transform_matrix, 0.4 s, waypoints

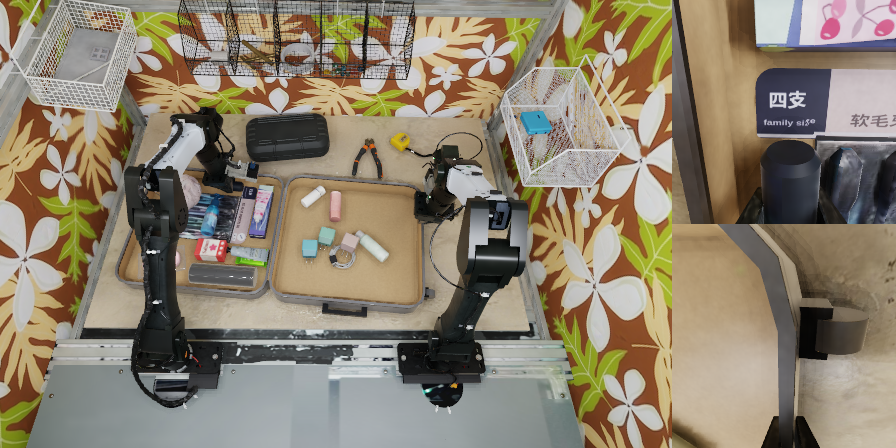R 354 -294 52, 7 15 -99, -8 -98 -15, 9. L 467 244 37, -1 -17 -99, -100 9 0, 28. Camera -150 -43 958, 47 -2 -88, 0 -100 2
right matrix: 0.994 -0.083 0.069 0.354 -0.092 -0.985 0.147 -0.294 0.055 -0.152 -0.987 0.052; gripper: 0.009
left matrix: -0.085 -0.996 -0.013 0.467 -0.982 0.086 -0.170 0.244 0.170 -0.002 -0.985 0.037; gripper: 0.028

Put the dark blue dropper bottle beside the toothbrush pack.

right gripper: 0.005
left matrix: -0.083 -0.996 -0.011 0.466 -0.982 0.084 -0.168 0.245 0.168 -0.003 -0.986 0.038; gripper: 0.000
